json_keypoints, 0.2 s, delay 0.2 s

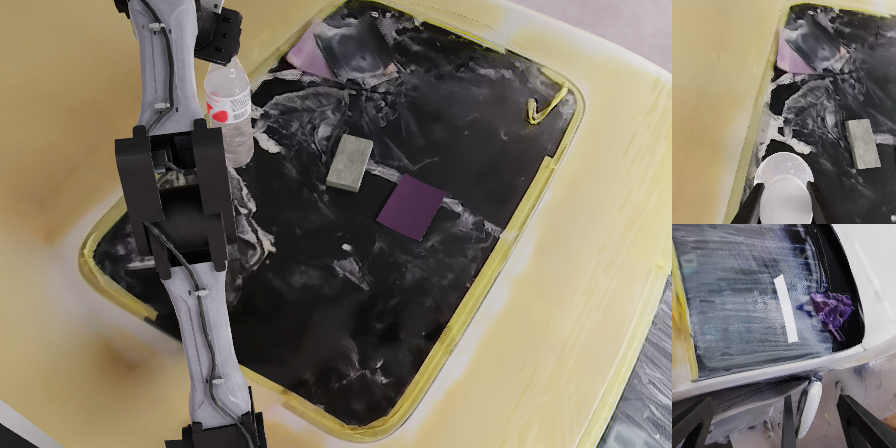R 240 -227 263, 57 19 -80, 29 -96 -2, 92. L 143 803 265, 43 50 -75, 75 -66 -1, 31. Camera 5 -6 886, 22 58 -78, 94 -35 0
{"right": {"points": [172.0, -250.2, 359.4, 223.7, -173.9, 264.4, 256.1, -281.1, 261.8]}, "left": {"points": [91.5, 742.9, 355.2, 161.7, 786.7, 264.7, 123.7, 820.0, 265.4]}}

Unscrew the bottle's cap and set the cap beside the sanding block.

{"right": {"points": [157.9, -208.0, 336.8, 217.5, -124.6, 253.0, 256.2, -229.6, 250.8]}, "left": {"points": [89.5, 719.7, 382.6, 157.6, 769.3, 295.7, 135.1, 791.8, 296.7]}}
